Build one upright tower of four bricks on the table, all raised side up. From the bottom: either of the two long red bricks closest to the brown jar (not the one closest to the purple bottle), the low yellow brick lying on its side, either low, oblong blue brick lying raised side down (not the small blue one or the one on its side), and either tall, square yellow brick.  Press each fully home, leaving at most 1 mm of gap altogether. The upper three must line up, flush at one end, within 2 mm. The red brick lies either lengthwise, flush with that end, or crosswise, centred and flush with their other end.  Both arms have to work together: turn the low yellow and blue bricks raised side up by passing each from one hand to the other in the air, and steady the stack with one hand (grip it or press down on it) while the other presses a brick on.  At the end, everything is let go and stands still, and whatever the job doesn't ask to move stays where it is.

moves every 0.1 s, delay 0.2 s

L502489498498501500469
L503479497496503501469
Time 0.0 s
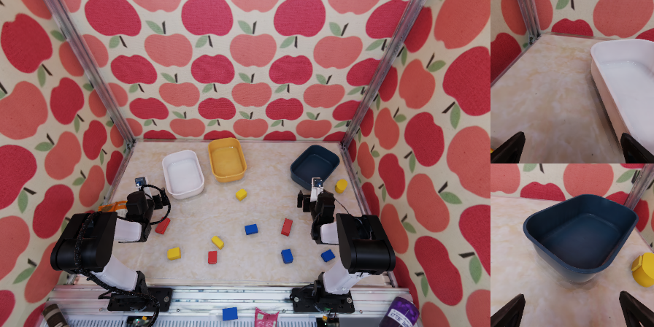C551 R572705380509540591599489495094 L402705382483540590598498519095

L507478492491506502483
L511482490486509503500
L515501482480512504500
L517516474475514504500
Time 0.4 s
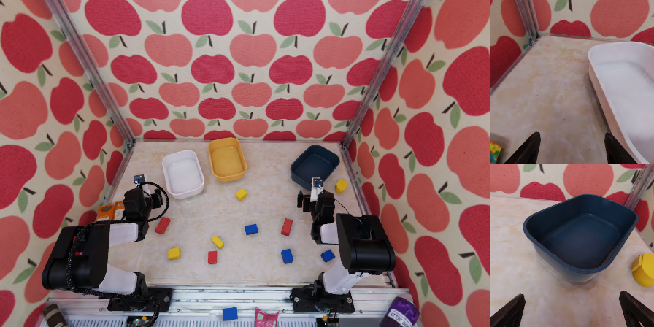C551 R572705380509540591599489495094 L403697381486543589599500516064

L518520467473515503500
L519515464474516503500
L520507461476516502500
L520505458477516501500
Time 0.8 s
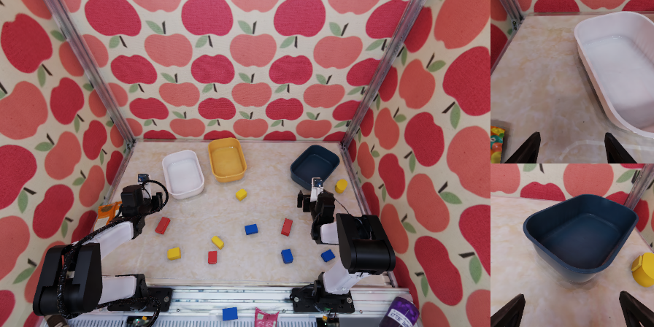C551 R572705380509540591599489495094 L407701373494562578600505503064

L520504453477517500500
L520504452478516499500
L517502460482513499500
L515505465485511499500
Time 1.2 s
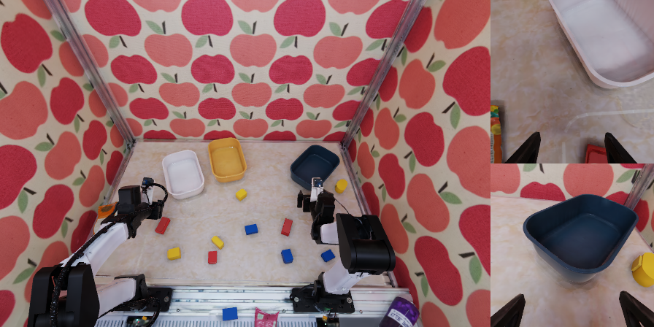C551 R572705380509540591599489495094 L412702361504577564599505488064

L513508470487510499500
L513508474489509499500
L511506478492508499500
L510504482494507498500
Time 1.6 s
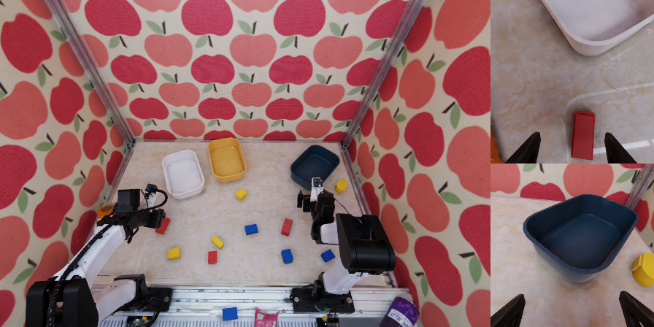C551 R572705380509540591599489495094 L414704353509585553598502480064

L508502486496506499500
L507505490496504499500
L505508493497503499500
L505510495498503499500
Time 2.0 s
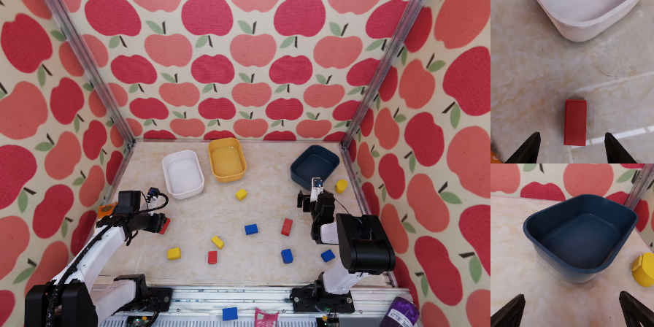C551 R572705380509540591599489495094 L416705350511586549597501476064

L505513496498502499500
L504513497
L504509499
L503505500
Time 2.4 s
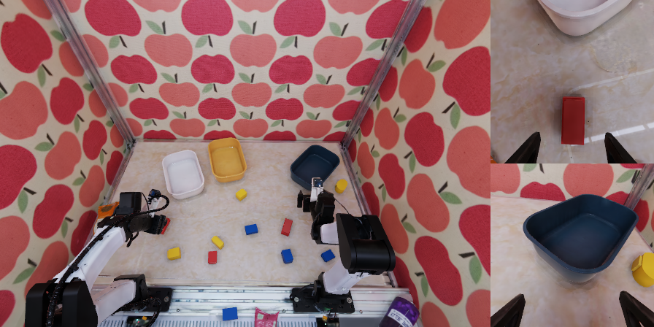C551 R572705380509540591599489495094 L416708348512587547597500475064

L503502500
L504502499
L504503498
L504503498
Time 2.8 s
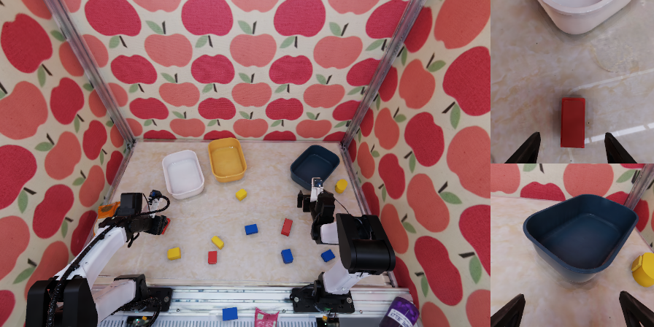C551 R572705380509540591599489495094 L416708349512587548597501475064

L503503498
L502502499
hold
hold
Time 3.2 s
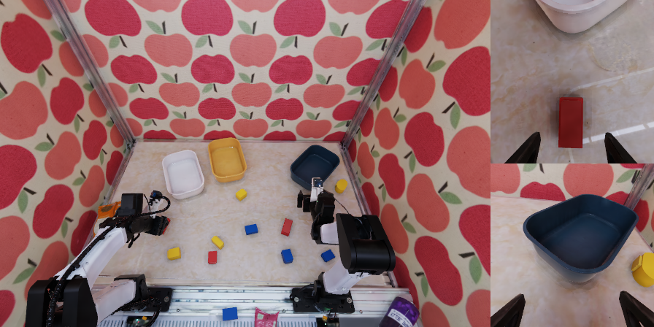C551 R572705380509540591599489495094 L417709348513587548597500474064

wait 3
L498512501
L496523502500501500500
L497527503
L497521506
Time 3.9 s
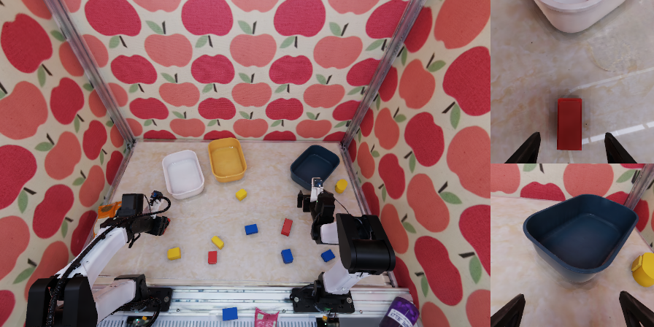C551 R572705380509540591599489495094 L417712348514588546596499473064

L497513512504500501500
L497511513505500501500
L497508511504499500500
L497504508503499500500
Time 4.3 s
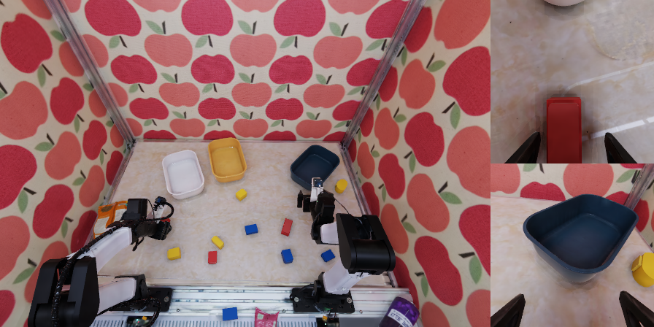C551 R572705380509540591599489495094 L418720348514588544596499472064

L497499507503499500500
L497498506
L497499503502499500460
L497499502501499500460
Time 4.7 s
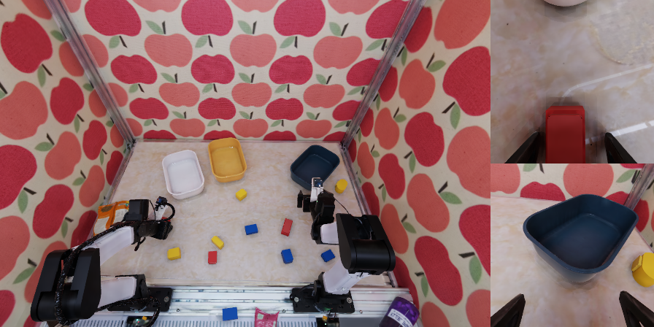C551 R572705380509540591599489495094 L418721350515587546596499472064

L497500501500499501478
L497500499499499501492
L497500499499499501492
L497500499499499501493
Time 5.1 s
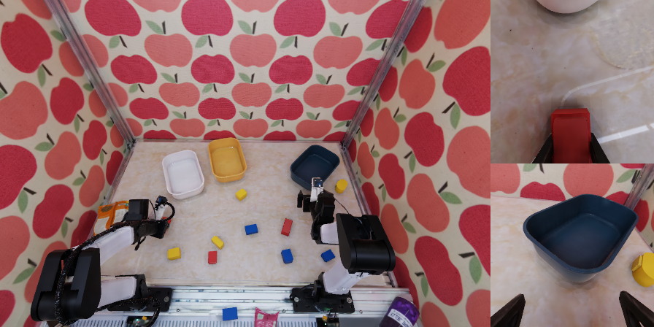C551 R572705380509540591599489495094 L418721350515587547596499471032

L498492499
L499483499
L505472500500505500490
L511462503501511500490
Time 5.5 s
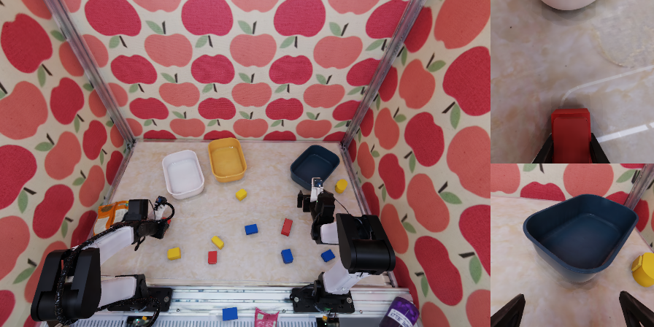C551 R572705380509540591599489495094 L417721349515588546596499472032

L519470502501518500490
L526483499500523500490
L531496494499527500490
L533498495499529499490
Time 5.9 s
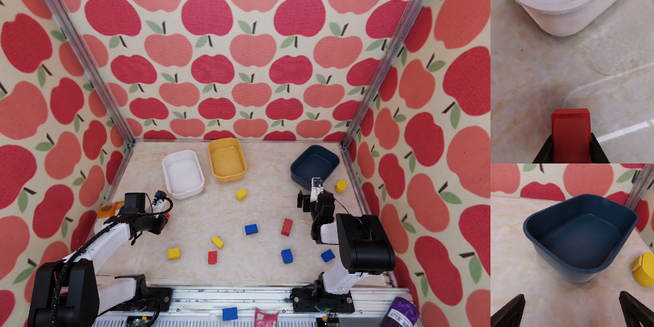C551 R572705380509540591599489495094 L420712351518587546592501462031

L532496499500529499490
L533494502501529498490
L534493502502530498490
L534494500502530498490
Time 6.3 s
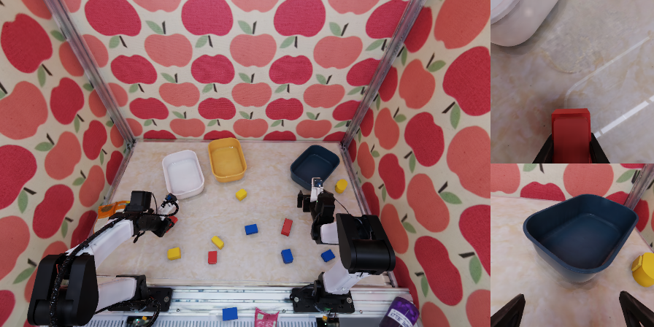C551 R572705380509540591599489495094 L428714349529588537579500439031

L534494499502530498490
L533494499501529498490
L533495498501529498490
L533495498501529497490
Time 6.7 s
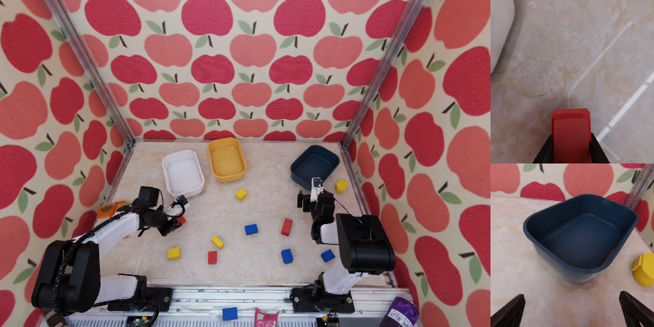C551 R572705380509540591599489495094 L436714349538588528560500420031

L534495496500530497490
L534495496500530497490
L534495495500530497490
L533496494500529497490
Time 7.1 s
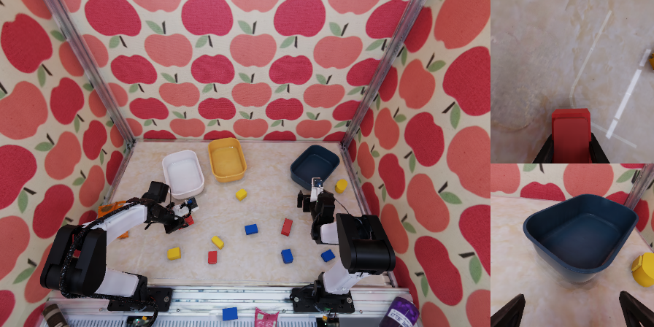C551 R572705380509540591599489495094 L444714350544588517536500407031

L532496492499529497490
L532496492498529497490
L532496491498529497490
L532496490498529497490
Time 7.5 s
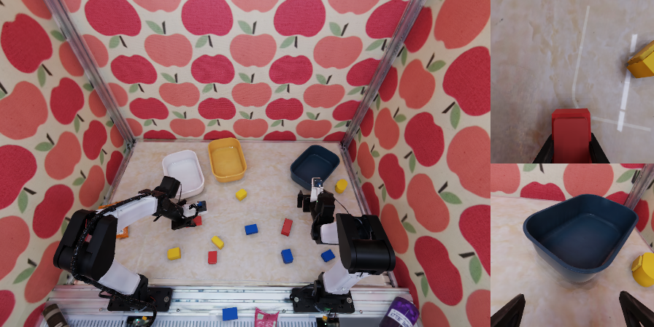C551 R572705380509540591599489495094 L452714350547588505510501400031

L528502489497526497490
L523506488497522497490
L519509488497518498490
L516507489497515498490
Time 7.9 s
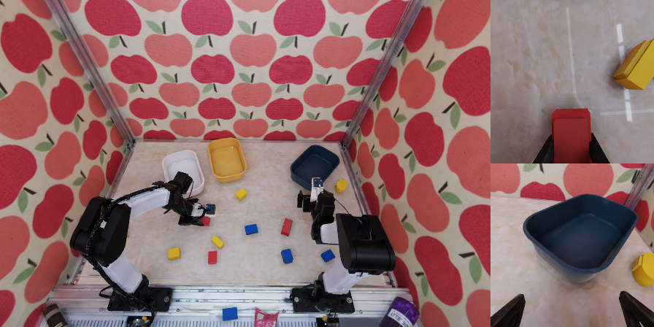C551 R572705380509540591599489495094 L460716350547588494485502401031

L514502492497511497490
L511501493497507497490
L508502492497504497490
L508504492497503497490
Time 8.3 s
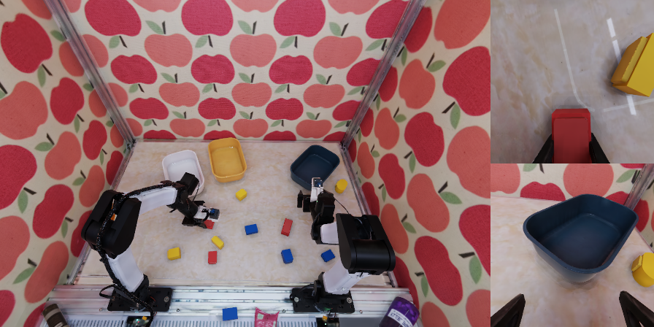C551 R572705380509540591599489495094 L462719349546588490475502403031

L508506491496503497490
L507508490496502497490
L507507489496502498490
L507504489496502498490
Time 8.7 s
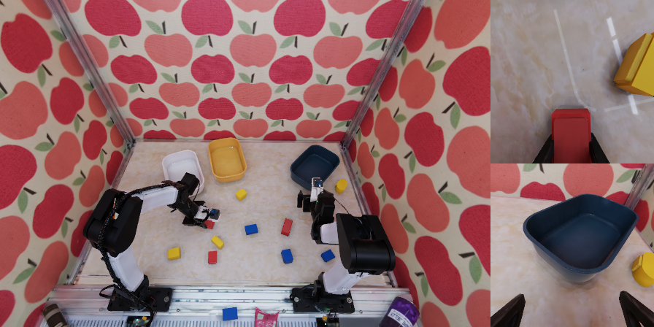C551 R572705380509540591599489495094 L462721350546588489474502403031

L507502490496502498490
L506501489495502498490
L506501489495502498490
L506501489495502498490
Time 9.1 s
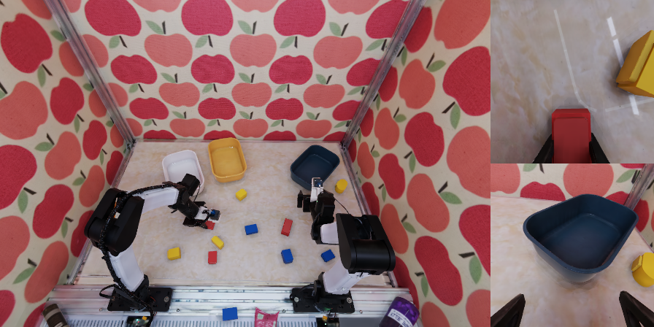C551 R572705380509540591599489495094 L462721350546588490474502404031

L505501490496502498490
L503500493497501499490
L501500495
L500500496
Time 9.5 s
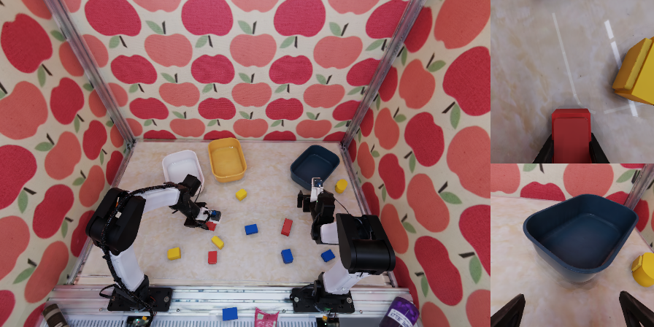C551 R572705380509540591599489495094 L464721348548587487472501404031

L499500497
hold
hold
hold
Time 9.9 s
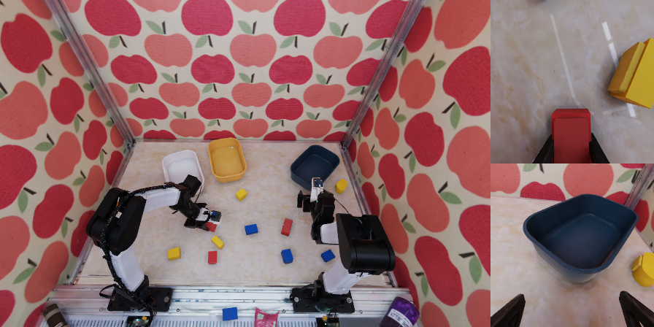C551 R572705380509540591599489495094 L464721348548587486472500404031

hold
L499500500500500500525
L499500499500500500525
L500500500500500500518
hold
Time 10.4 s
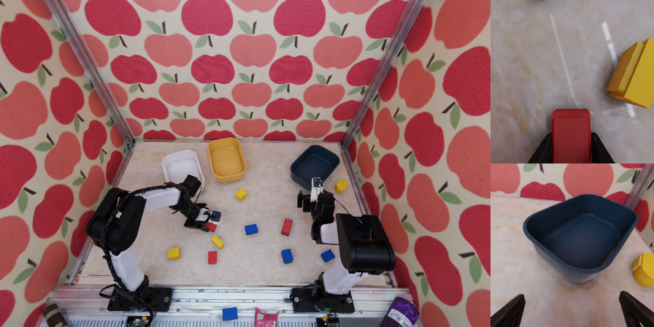C551 R572705380509540591599489495094 L464722347548587485472499404054

L500499502
L500499502
R493496490496504502485 L500495502
R485492481491507505485 L501491502
R479486471487511507492 L501488502
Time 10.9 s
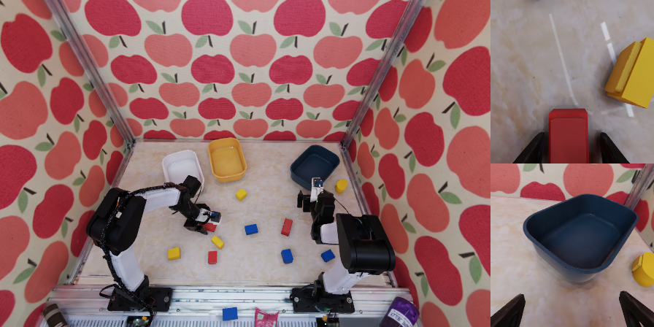C551 R572705380509541591599489495088 L464722347547587485472499404055

R478485465484514509500 L501484504
R488496469483515507500 L502483506
R491501467480517507500 L501478508503500499500
R491504462478518507500 L500473508504499499500
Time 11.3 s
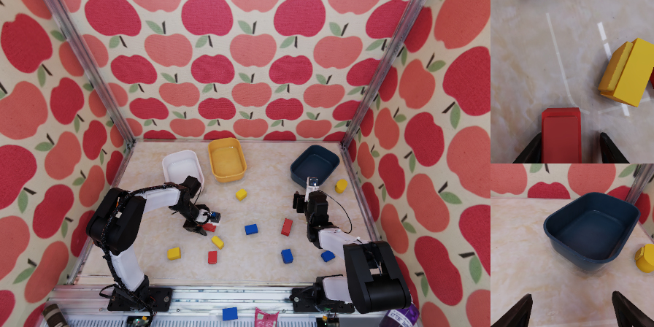C551 R562697373511548587599495490080 L463721346546587483472496404055

R491500466481516506500 L500474508504499499500
R489495465483516506500 L495473507503498499500
R487496463482517505500 L489474508501497500500
R485497464483516505500 L488475507500497500500
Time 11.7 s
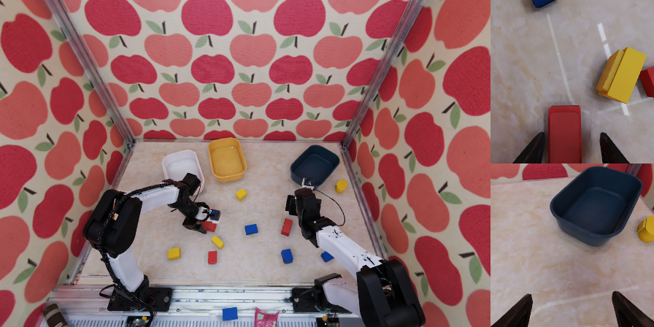C551 R556696365516563576598500480080 L463716346547587483472496404055

R482498468486516504500 L483477508500495501500
R480504470487516502500 L481480506500495501500
R474508471487515501500 L479482505499495501500
R484505478490513500500 L483485506500496501500
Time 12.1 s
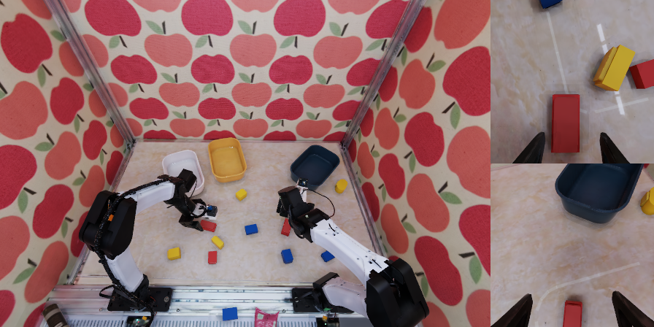C551 R545694357517574565596503471080 L459712347546587482476493403055

R485501481493513500500 L483486506501496501500
R482501481493513500500 L482488505500496502500
R472502480493511500500 L478488506500495502500
R480501484494510499500 L482489506501496502500
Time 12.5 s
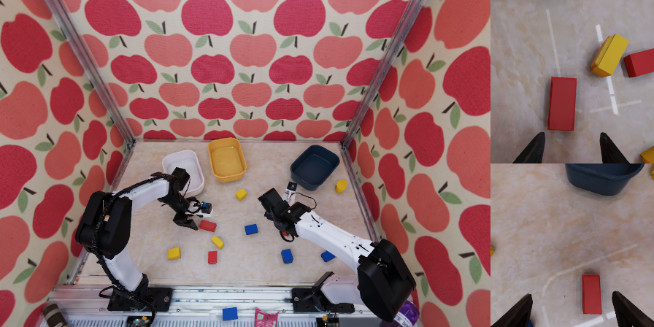C551 R535696352519580556593503464080 L454711347546587481481489403055

R483501484494510499500 L481489505500496502500
R481501483494511499500 L480489504500496502500
R471502480493510500500 L476488504499495503500
R478502482493508499500 L480490504500496503500
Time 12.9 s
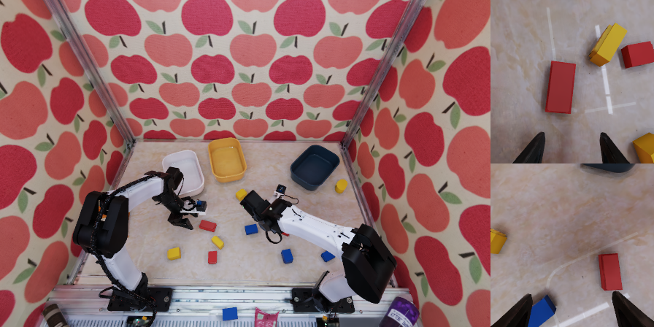C551 R524697349520584551591504458080 L449710347546586480486485402055

R480503481492508499500 L480490502500496503500
R479503480491509499500 L478490500499496503500
R470504478490508499500 L474490500498495504500
R479505480492507499500 L478490501499496504500
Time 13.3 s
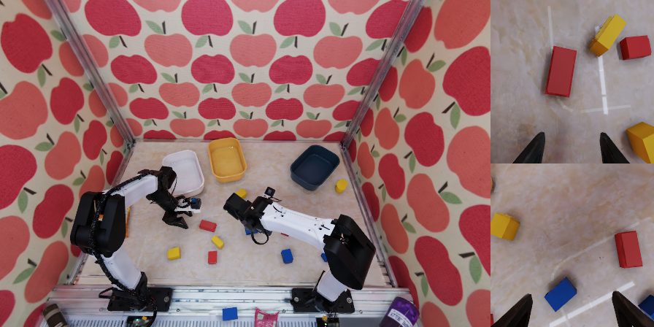C551 R512698346519587546588505453080 L444709347547586480491482402055

R481505479491507498500 L479490500499497504500
R481504478490508498500 L478490498498496504500
R472504477490508498500 L474490497497495504500
R481504479491506497500 L477491497498496504500
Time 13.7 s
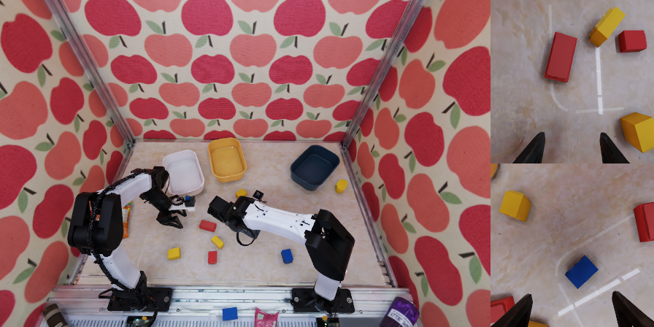C551 R500699343517590540585507448080 L439708347548585479496478402055

R483505478491507496500 L478491496498497504500
R483504478490507496500 L478490495497497504500
R474504477489508497500 L475489495497496504500
R483504478491506496500 L478490496498497504500
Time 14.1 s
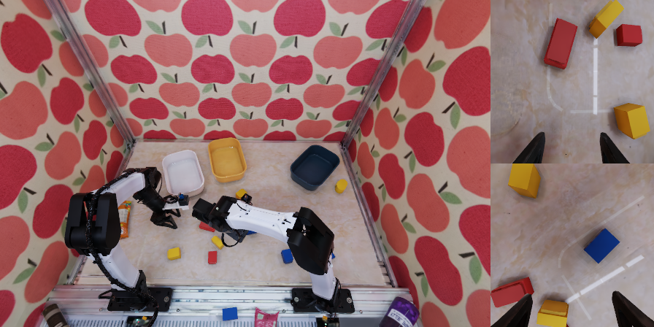C551 R488701339515593533582507443080 L434707346549585478501475403055

R488509478491506495500 L484493496498499504500
R494511480491506494500 L490494496499501504500
R492513482491505495500 L492494498500501504500
R494512483492504495500 L492495499500501503500
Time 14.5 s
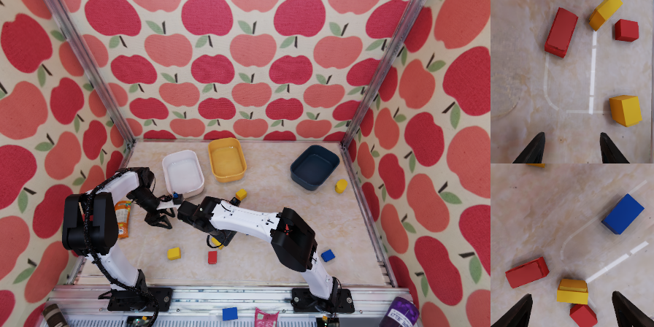C551 R478703336513595527579506439080 L430706345549584478505472404055

R497510484493504494500 L492495499501501503500
R499507485494503494500 L493495499501500503500
R504504487495502493500 L494495499500500503500
R511506489496501493500 L496496500
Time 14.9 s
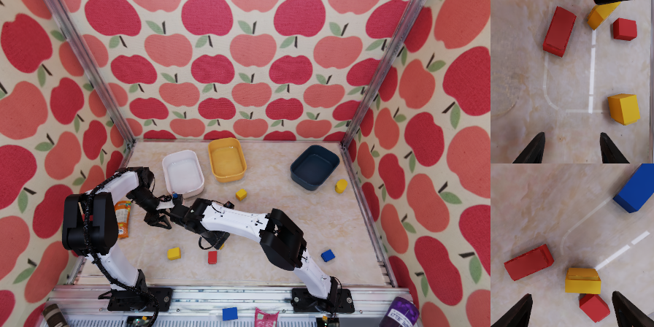C551 R471706334512597522577506436080 L429706345548585478504472404055

R514507491496501492500 L497497500
R515510492497501492500 L498499500
R515513492497501492500
R515515493497501492500
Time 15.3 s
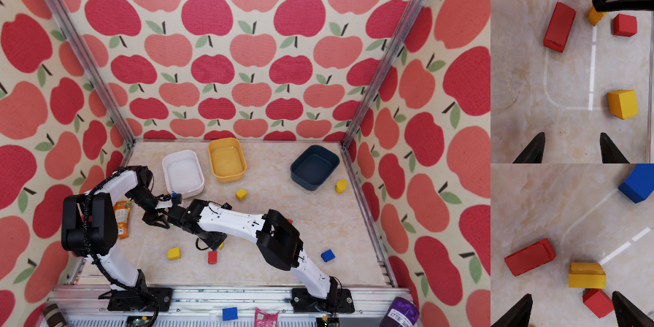C551 R470707333511597521577505436080 L428705345546586478505472404055

R515514493497500492500
R515511493497500492500
R515509493497500492500
R515508493497500492500
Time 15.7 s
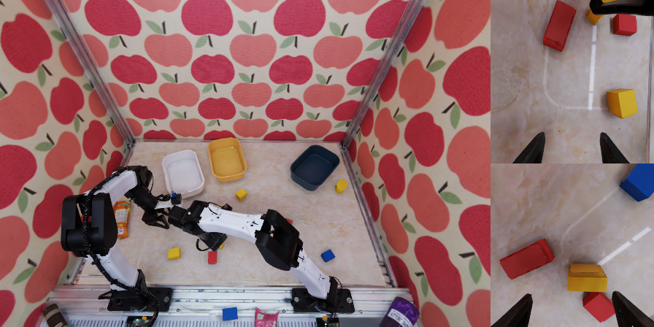C551 R471709333512597521576505436080 L428705345546586478505472404055

R515508493497500492500
R516508493497500492500
R515507493497500492500
R512504494498500494500
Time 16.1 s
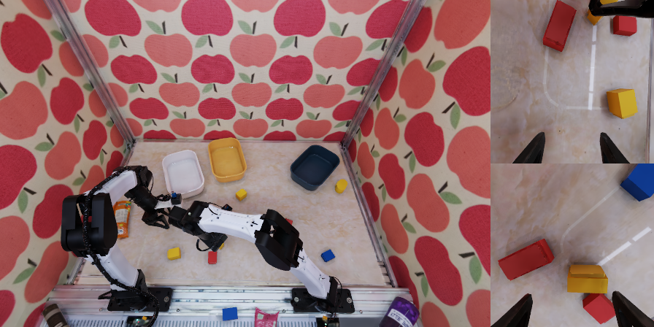C551 R471710332513597521576504436080 L428705345546586478505472404055

R508501496499500496500
R504499498
R501498499
hold
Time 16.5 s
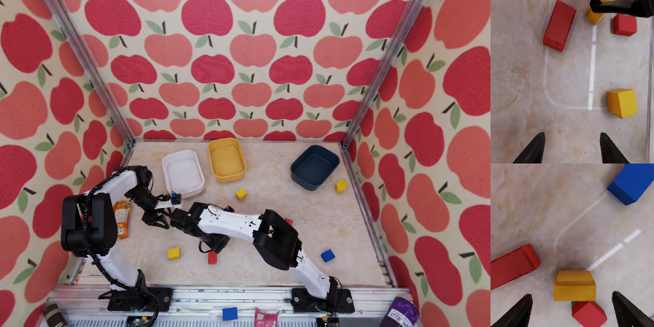C551 R474711331518597519576498436080 L428705345546586478505472404055

R499498500
R498499501
R498499501
R498499502
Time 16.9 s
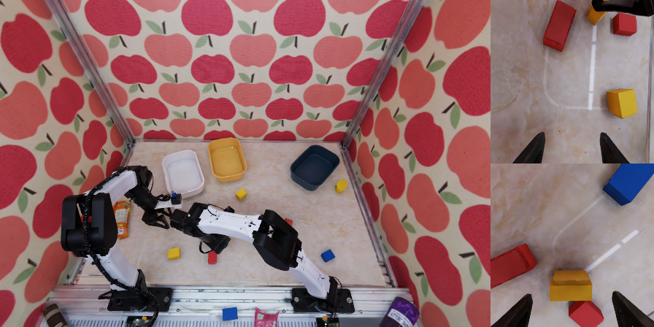C551 R475711331519597518576497435080 L428705345546586478505472404055

R499499502
R499499502
R499499501
R499499502
R495502498500502501500
R492506495500504501500
R492510495500504501500
R494513496500503501500
R497515499
R498516501
